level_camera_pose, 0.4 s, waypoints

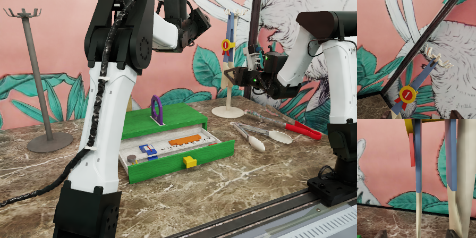R 204 220 995, -65 -4 76, 75 14 65, 52. L 70 40 902, 43 -13 89, 67 -61 -42, 54. Camera 410, 0 38 92, 100 0 0
R551555499435496576575514565052 L518510476543487589567439458054

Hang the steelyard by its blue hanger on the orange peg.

R554556494435498576575515565052 L518510476543487589567439458053
